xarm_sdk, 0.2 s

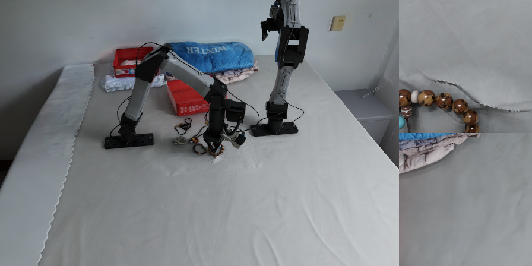R 277 -353 301, 47 2 -88, -1 -100 -2, 92. L -125 -28 39, 0 2 -100, -86 51 1, 31. Camera -1049 153 856, 78 -10 -62, -13 -99 0
right.set_servo_cartesian([277.0, -352.8, 300.8, -178.4, -27.8, -1.3])
right.set_gripper_position(850)
left.set_servo_cartesian([-125.3, -27.6, 39.3, 179.6, 0.8, -120.9])
left.set_gripper_position(286)

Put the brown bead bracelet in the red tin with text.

left.set_servo_cartesian([-126.0, -26.5, 27.3, 179.4, 1.2, -122.4])
left.set_gripper_position(273)
